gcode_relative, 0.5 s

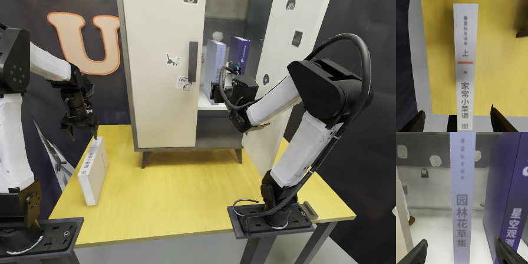R 407 -230 449, 99 4 14, 4 -100 2, 73. L 370 290 244, 11 1 -99, 5 -100 -1, 71. Camera -320 -17 683, 84 -15 -52, -14 -99 7

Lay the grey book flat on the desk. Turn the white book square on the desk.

T1 G91 G1 X47.2 Y4.6 Z6.0 A0.3 B-0.1 C0.5 S72.3
T2 G91 G1 X-1.1 Y-7.0 Z-51.3 A-0.3 B-0.1 C0.1 S72.1
